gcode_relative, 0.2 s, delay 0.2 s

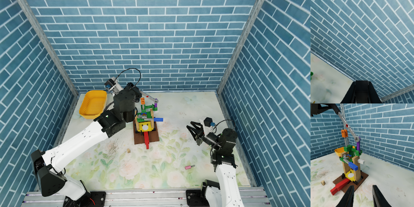R 275 -229 256, 71 71 -6, 71 -71 -2, 29. L 392 64 420, 99 5 -9, 10 -73 67, 18. Camera -126 -45 914, 64 -1 -77, -2 -100 0

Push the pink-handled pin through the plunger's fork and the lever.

T1 G91 G1 X0.0 Y0.0 Z0.0 A0.0 B0.0 C0.0 S30.2
T2 G91 G1 X-0.4 Y1.0 Z-1.0 A-0.1 B-0.1 C0.0 S0.0
